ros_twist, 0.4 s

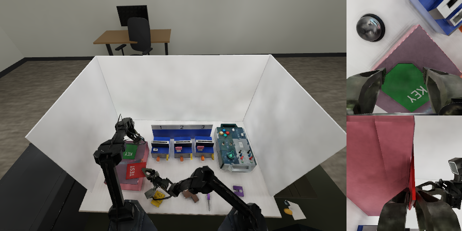R 261 261 118, 52 85 1, -2 0 100, 3. L 445 343 158, 1 0 -100, -74 -68 0, 61. Camera -123 36 1010, 69 4 -72, 3 -100 -3

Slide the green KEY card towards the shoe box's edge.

right_twist: {linear: {x: -0.025, y: -0.038, z: 0.077}, angular: {x: -0.02, y: -0.07, z: 0.22}}
right_gripper: {position: 0.000}
left_twist: {linear: {x: 0.000, y: 0.000, z: 0.000}, angular: {x: 0.00, y: 0.00, z: 0.00}}
left_gripper: {position: 0.062}
